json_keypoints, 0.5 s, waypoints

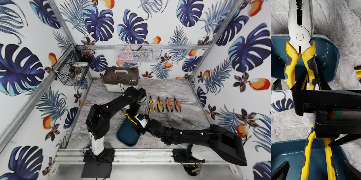R 198 50 115, 52 74 -42, 81 -58 -2, 93. L 250 77 116, -12 5 -99, 86 -50 -13, 16. Camera -53 60 802, 62 0 -78, 0 -100 0
{"right": {"points": [135.4, -38.8, 165.0, 152.1, 83.1, 115.5, 244.2, 17.4, 113.8]}, "left": {"points": [264.1, 71.2, 235.0, 265.3, 67.8, 113.8, 234.4, 85.6, 118.3]}}

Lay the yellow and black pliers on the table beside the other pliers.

{"right": {"points": [136.6, -38.6, 163.6, 152.7, 83.9, 115.5, 244.6, 18.3, 112.0]}, "left": {"points": [264.1, 71.3, 235.0, 258.3, 71.9, 114.8, 241.2, 81.8, 117.3]}}
